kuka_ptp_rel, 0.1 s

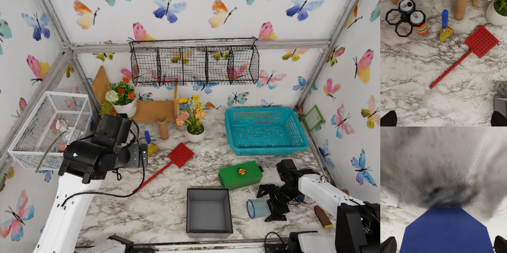R joints 5 74 35 -52 -23 86, 163 -227 29, -5 40 -91, -100 -10 2, 91. L joints -20 68 96 -84 -10 -16, 236 253 326, 58 0 -82, -1 -100 -1, 92. Camera -132 63 886, 65 -1 -76, -2 -100 -1

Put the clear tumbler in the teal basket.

R: PTP_REL {A1 -0.06, A2 -0.11, A3 -0.11, A4 0.00, A5 0.00, A6 -0.08}
R: GRIP(91.2)
